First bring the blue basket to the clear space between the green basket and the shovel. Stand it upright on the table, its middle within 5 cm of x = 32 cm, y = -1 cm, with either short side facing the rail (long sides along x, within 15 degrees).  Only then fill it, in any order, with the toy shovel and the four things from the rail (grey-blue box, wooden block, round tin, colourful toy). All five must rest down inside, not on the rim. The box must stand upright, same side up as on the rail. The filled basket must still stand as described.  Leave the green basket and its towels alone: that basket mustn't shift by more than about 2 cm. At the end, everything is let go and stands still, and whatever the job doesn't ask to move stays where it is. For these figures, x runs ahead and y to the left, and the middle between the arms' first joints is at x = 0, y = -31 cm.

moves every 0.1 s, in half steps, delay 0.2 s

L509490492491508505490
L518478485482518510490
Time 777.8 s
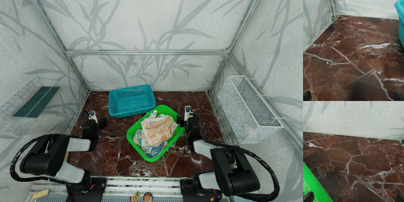C550 R557668365508529595599489495092 L399681366471536588595507529092

L533464480476528515485
L541456481471534519490
L551464486464538522486
L557474486458540525490
L562478490455540527485
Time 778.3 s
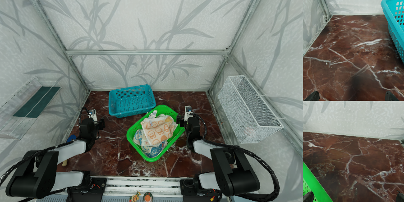C550 R557668365508529595599489495092 L403675363478543588597515517072

L563476491454540526490
L567472496454538526495
L570470499455536525500
L572476502454534526500
L571484503452534527500
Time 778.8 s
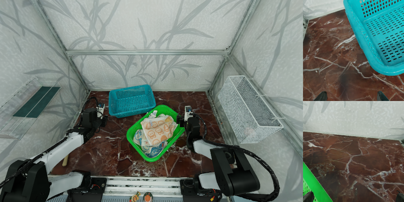C550 R557668365508529595599489495092 L417666364493560580595529487056

L568486503455532527500
L566482504458534528500
L565484503459534529500
L564484504461536528500
L562490503461538528500
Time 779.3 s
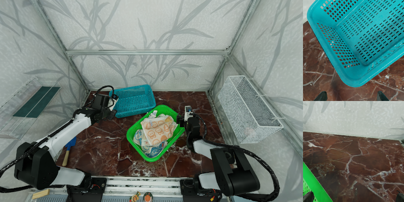C550 R557668365508529595599489495092 L433660369499576565584536459056

L561496501464542528500
L560506499465544527500
L560512499465546527500
L558520501468548524500
L557524502470548523500
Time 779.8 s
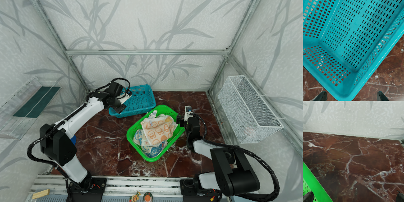C550 R557668365508529595599489495092 L449657374502587549564537433056

L533522493476536518500
L529522491479532515500
L526520491482530513500
L530518498483530511500
L529518497485526510500
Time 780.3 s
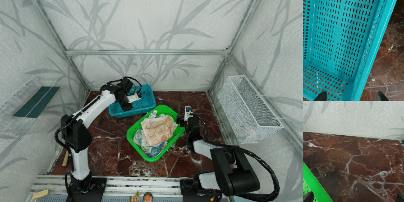C550 R557668365508529595599489495092 L459661377503593537542532415056

L520518493486522509500
L515516490488518507500
L514512491490514506500
L513512494491514505500
L515512496491512505500
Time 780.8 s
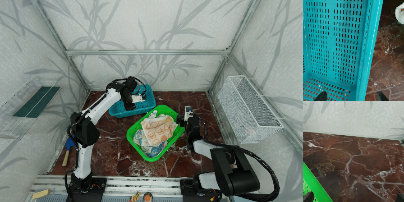C550 R557668365508529595599489495092 L464664379503595531529529409056

L513514494490512506500
L510512494491512505500
L505510490491508505500
L500508487493506504500
L499504490494502502500
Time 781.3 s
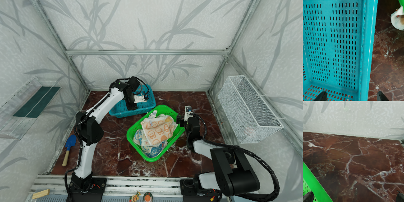C550 R557668365508529595599489495092 L467666380504596529522527406056

L499504490494502502500
L499504490494502502500
L499502493
L502502496
hold
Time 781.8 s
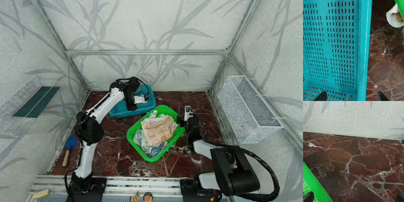C550 R557668365508529595599489495092 L467666379503596527520526406056

hold
hold
hold
hold
hold
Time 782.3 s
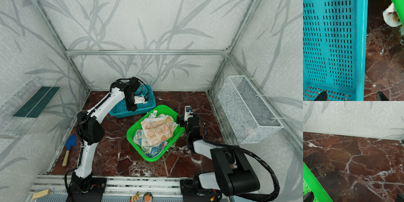C550 R557668365508529595599489495092 L467667378503597526520525405056

L500520503
L500540506
L499558508
L499554511
L503542516505500496500
L504532517507500496500
L504528515507500496500
L503526510
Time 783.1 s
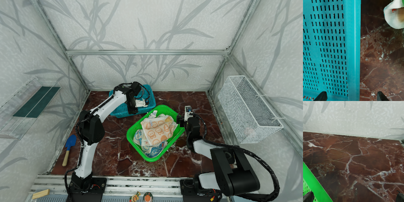C550 R557668365508529595599489495092 L467677378502597523519523404056

L501522510
L499514508
L498516507
L497518505
L497522505
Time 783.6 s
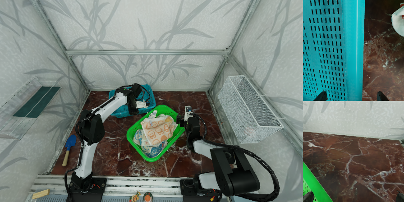C550 R557668365508529595599489495092 L468681380503597525519524405056

L497518505
L497516503
L496514501
L494514500
L493514498498498501460
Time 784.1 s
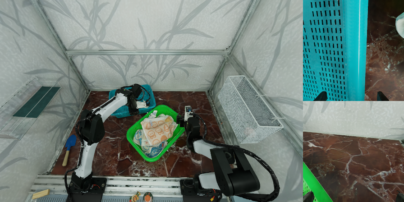C550 R557668365508529595599489495092 L469682381504596526519525405056

L493514498498498501460
L494512500498498501463
L496506501500498500483
L497502503500500500489
L496502501500500500489
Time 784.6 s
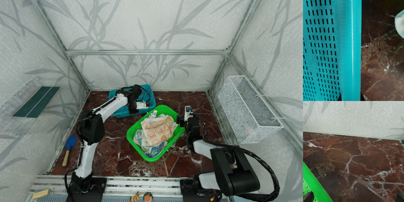C550 R557668365508529595599489495092 L468683380504597526519525405012

L496502501500500500489
L496502501
L496502501
L496502501
L496502501
L497502500
L497502500
L497502500
L496502501
L496502501
L497502500
L497502500
L497502500
L497502500
L496488498498496501490
L496474498
L489460491498482501490
L483444483498468501490
L480444473500454500490
L479444466501444502490
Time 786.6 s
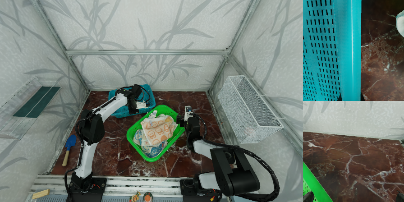C550 R557668365508529595599489495092 L468683380503597525521524405012

L477446454504438502490
L475444443504436502490
L473444437504434502490
L476446437506436500490
L468450440507436502490
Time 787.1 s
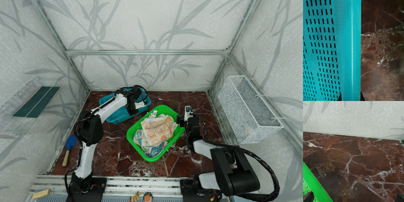C550 R557668365508529595599489495092 L464682375495597523550522416012

L464450444508434504490
L463450450508434504490
L460450453510434505490
L456452454510436505490
L452452452508436506490
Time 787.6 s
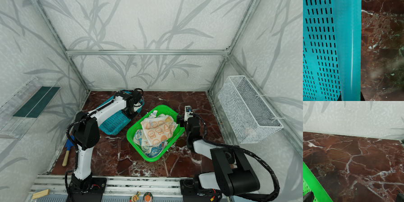C550 R557668365508529595599489495092 L460681365487598518577521439012

L450452453508436506490
L451454455508438506490
L447462456508438506490
L445466457508440506490
L456466469506454508490
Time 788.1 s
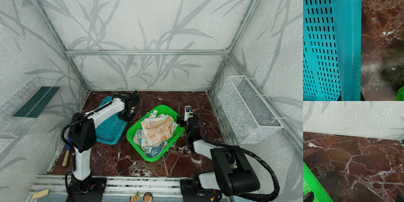C550 R557668365508529595599489495092 L454681358481597512593522471012

L465472474505462506490
L475476479507470505490
L476482478505474506490
L479482481505478503490
L486480486506482500490
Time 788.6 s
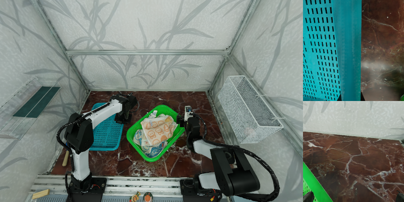C550 R557668365508529595599489495092 L448683354475597508597525494012

L488484489504486502490
L494490492504488502490
L494496492503488500490
L494500492503488500490
L495500491503490500490
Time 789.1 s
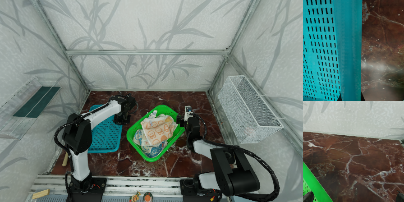C550 R557668365508529595599489495092 L446683353474596507597526499012

L495500491501490502490
L497500490498490501490
L498500491498492501490
L498498491498492501537
L498498491498492501537
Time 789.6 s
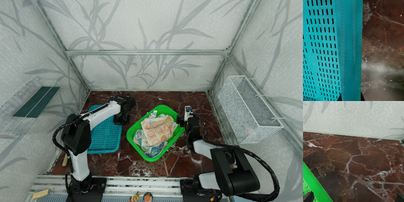C550 R557668365508529595599489495092 L445683352474596508597526501012

L499498493498494501528
L498494494
L496494495
L496494495
L497494497
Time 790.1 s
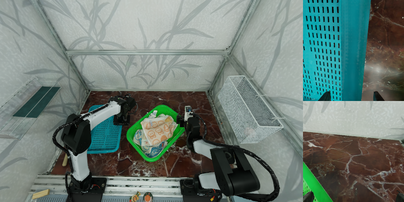C550 R557668365508529595599489495092 L445684352475596508597525506047

L500494500
L501494502
L503494503
L504494505
L502496506
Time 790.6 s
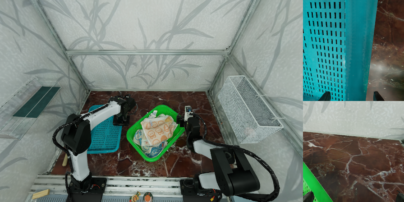C550 R557668365508529595599489495092 L445684351474596506596526505047

L504498505
L503498503
hold
hold
hold
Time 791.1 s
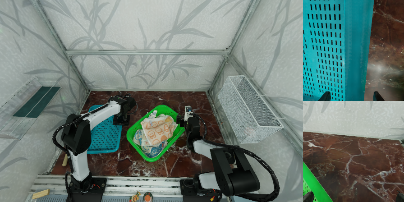C550 R557668365508529595599489495092 L445683352474596507597526505047

hold
L498486501
L498472501
L499458498503498500500
L496452493503498500500
L494450484505496496500
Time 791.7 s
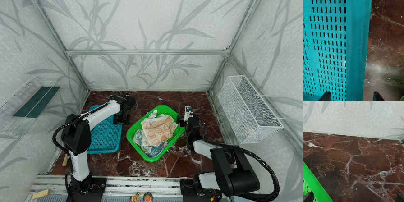C550 R557668365508529595599489495092 L445681352475596508597525505047

L493442482509494495500
L493430477517490489500
L492422472521488485500
L485424458521484482496
L476434444520482480500
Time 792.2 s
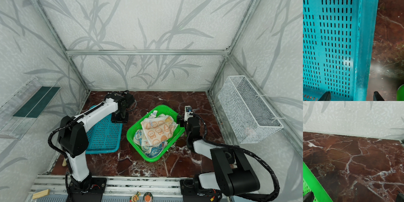C550 R557668365508529595599489495092 L445673351476597511597523507047

L466452435516480481495
L460462431513480481500
L453476432510480484500
L447486434504480486500
L440496435501482489500
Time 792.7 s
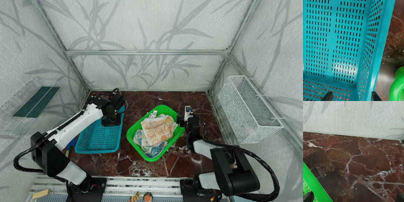C550 R557668365508529595599489495092 L439661340483596521598514517042

L440500435499484493500
L442504431498486494500
L442504431498486494500
L439506431496486495500
L438508429496488495500
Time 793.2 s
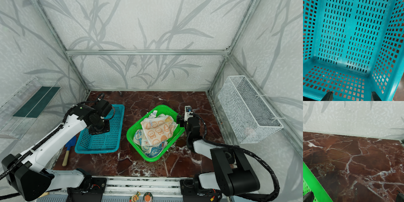C550 R557668365508529595599489495092 L426659328484597521596510527042

L439508431497490497500
L441510430497492497500
L441510430499494498500
L442512431499494498500
L442516431497494497500
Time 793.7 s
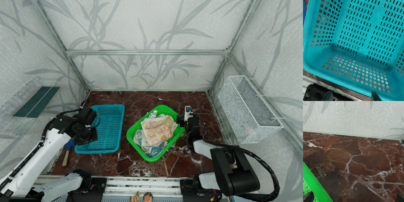C550 R557668365508529595599489495092 L413658315482597519593510536042

L443520433497496497500
L446528436496498498500
L448532439496502498500
L451540445497504497500
L452544452497506497500
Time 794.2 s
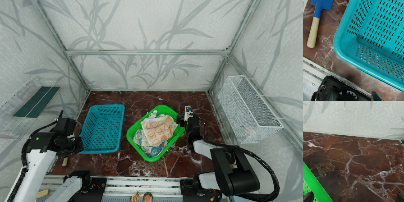C550 R557668365508529595599489495092 L399659302479596519588510546042

L452550465502514496500
L449550480509520498500
L442552499517528501500
L436550514524534506500
L431550532530540511500
